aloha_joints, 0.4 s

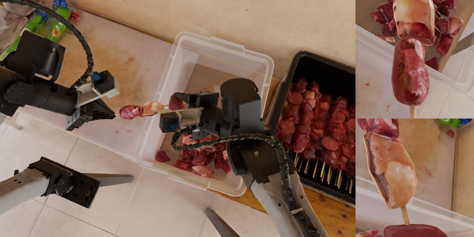R joints 39 95 75 -19 -31 -66, 302 53 224, 19 82 -54, 79 20 58, 44. L joints -2 68 65 -72 41 45, 218 194 219, 17 -66 -73, -81 -51 27, 3. Camera 148 -7 742, 23 9 -97, 38 -93 0
[-0.028, 1.188, 1.127, -1.257, 0.714, 0.789, 0.03, 0.689, 1.656, 1.310, -0.334, -0.540, -1.146, 0.47]

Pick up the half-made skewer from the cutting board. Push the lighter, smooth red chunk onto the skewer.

[-0.030, 1.193, 1.132, -1.267, 0.710, 0.791, 0.00, 0.692, 1.662, 1.317, -0.338, -0.562, -1.148, 0.33]
